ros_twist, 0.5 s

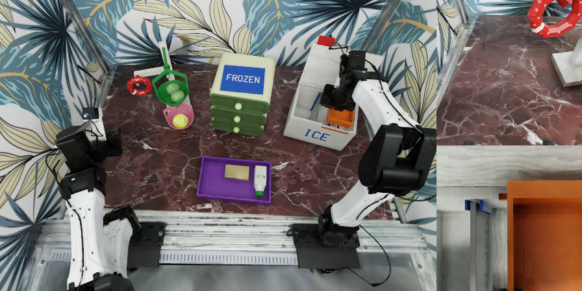R 417 -361 155, 43 -13 -89, -32 -95 -1, 3. L 266 363 210, 87 8 -48, 8 -100 -2, 44. Camera -127 11 844, 48 3 -88, 1 -100 -2

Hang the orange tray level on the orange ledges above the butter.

right_twist: {linear: {x: -0.003, y: 0.001, z: -0.052}, angular: {x: 0.01, y: 0.12, z: 0.00}}
right_gripper: {position: 0.000}
left_twist: {linear: {x: 0.000, y: 0.000, z: 0.000}, angular: {x: 0.00, y: 0.00, z: 0.00}}
left_gripper: {position: 0.045}
